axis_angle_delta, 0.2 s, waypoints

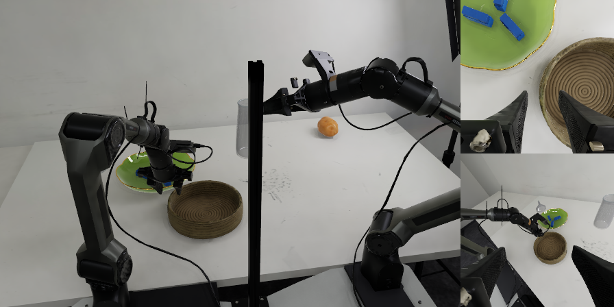R 156 -92 376, 55 70 -45, 66 -70 -29, 99. L 323 163 78, 34 -10 -93, -30 -96 0, 45. Camera -665 126 747, 86 -12 -50, -15 -99 -2

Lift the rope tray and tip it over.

right position: 0.0 0.0 0.0; rotation: -0.23 0.93 -0.30 0.4; gripper: 10.0
left position: 0.1 0.0 -2.3; rotation: 0.22 0.96 0.15 1.1; gripper: 4.5
